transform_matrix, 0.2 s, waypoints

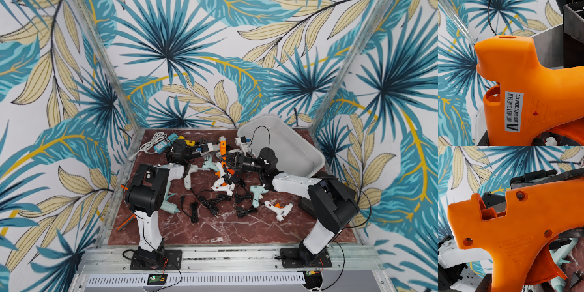R 333 37 244, 21 98 5, 39 -4 -92, 37. L 409 39 234, 20 -98 10, -80 -22 -55, 29. Camera -112 64 878, 63 -2 -78, -2 -100 1
right matrix: 0.896 0.391 0.208 0.333 -0.211 -0.037 0.977 0.037 0.390 -0.920 0.049 0.244; gripper: 0.037
left matrix: -0.564 -0.803 0.195 0.409 -0.026 -0.219 -0.975 0.039 0.826 -0.555 0.102 0.234; gripper: 0.029

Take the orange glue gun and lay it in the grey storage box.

right matrix: 0.895 0.393 0.209 0.333 -0.212 -0.035 0.977 0.037 0.391 -0.919 0.052 0.246; gripper: 0.000
left matrix: -0.564 -0.802 0.194 0.409 -0.026 -0.218 -0.976 0.039 0.825 -0.555 0.103 0.235; gripper: 0.000
